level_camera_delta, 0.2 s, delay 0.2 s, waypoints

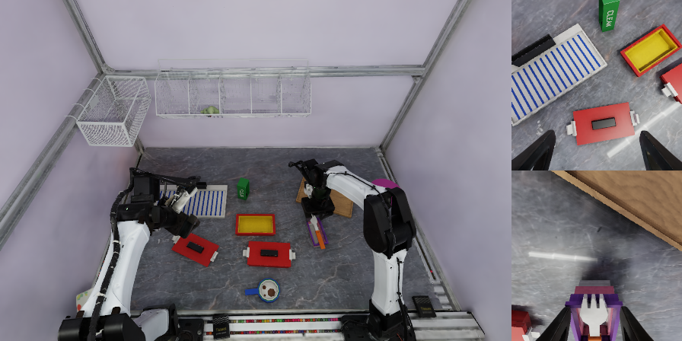R 222 841 470, 1 100 -10, 99 0 15, 46. L -208 707 398, 32 82 47, 83 1 -56, 82. Camera 894, 1 77 64, 100 -1 0

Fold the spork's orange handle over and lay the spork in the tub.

R500500500499500500457 L500500499500500500501
